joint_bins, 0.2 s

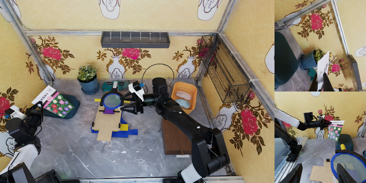R joints 22 89 64 8 -73 -11, 295 -13 310, -8 99 -10, 99 7 -8, 59. L joints 30 64 22 40 28 -65, 340 414 246, 100 5 -2, 4 -41 91, 9. Camera -133 -62 902, 64 -2 -76, -2 -100 1

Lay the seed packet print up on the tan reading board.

134 135 133 162 130 158 166 126 118 125 128 131 135 6
